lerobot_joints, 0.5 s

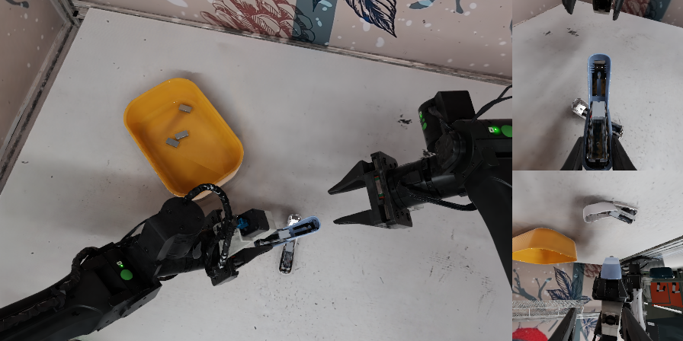R joints 14 119 108 -82 -49 83, 346 -88 180, -22 72 -65, -95 -32 -3, 44. L joints -36 86 37 15 23 13, 281 20 114, 39 -76 -52, -88 -47 3, 27. Camera 157 5 760, 35 7 -93, 21 -98 0
{"right_j1.pos": 14.1, "right_j2.pos": 118.7, "right_j3.pos": 107.8, "right_j4.pos": -82.4, "right_j5.pos": -48.7, "right_j6.pos": 83.0, "right_grip.pos": 46, "left_j1.pos": -36.5, "left_j2.pos": 85.8, "left_j3.pos": 36.9, "left_j4.pos": 14.7, "left_j5.pos": 23.0, "left_j6.pos": 12.9, "left_grip.pos": 28}

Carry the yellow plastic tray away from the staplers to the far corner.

{"right_j1.pos": 20.1, "right_j2.pos": 122.0, "right_j3.pos": 115.4, "right_j4.pos": -77.0, "right_j5.pos": -38.3, "right_j6.pos": 71.0, "right_grip.pos": 47, "left_j1.pos": -51.5, "left_j2.pos": 85.2, "left_j3.pos": 31.6, "left_j4.pos": 22.9, "left_j5.pos": -14.2, "left_j6.pos": -9.5, "left_grip.pos": 0}
